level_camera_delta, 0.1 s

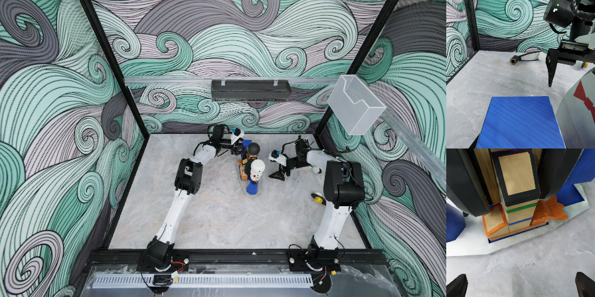R 265 800 557, -72 66 21, 26 -3 96, 98. L 137 759 675, 99 15 0, 1 -7 -100, 52. Camera 869, 0 75 66, 100 0 0

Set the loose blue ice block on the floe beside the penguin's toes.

R499500497498500504501 L503501509506495500459
